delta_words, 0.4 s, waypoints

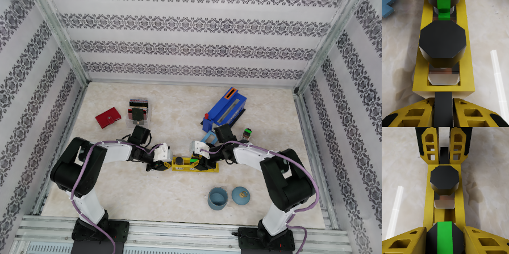R 21 886 395, -78 63 3, 2 -1 100, 30. L -87 925 398, 76 65 -2, -3 1 -100, 12. Camera 954, 1 85 53, 100 -1 0

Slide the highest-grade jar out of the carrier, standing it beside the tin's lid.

R right 38 down 6 near 4 cw 2 tipright 4 close 30 L left 1 down 2 near 2 tipleft 1 close 12
